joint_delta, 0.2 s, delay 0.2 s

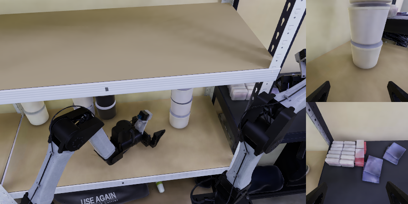R joints -64 92 94 -59 -49 -49, 276 -592 298, 84 0 -54, 0 -100 -1, 95. L joints -50 131 54 69 5 2, 339 -116 55, 57 -81 -15, -82 -57 -2, 94. Camera -346 -19 880, 71 -9 -70, -13 -99 0

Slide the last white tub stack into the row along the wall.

L480525569440480489501
